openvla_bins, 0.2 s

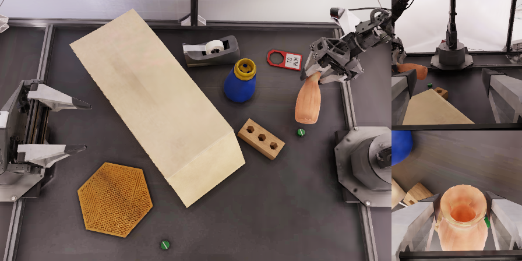R 298 -131 766, -56 43 71, 83 25 50, 41. L -184 -7 479, 100 0 -5, -2 96 -29, 61. Camera 773, 1 -30 -95

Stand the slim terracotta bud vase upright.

126 128 122 154 99 106 0 128 128 128 128 128 128 255
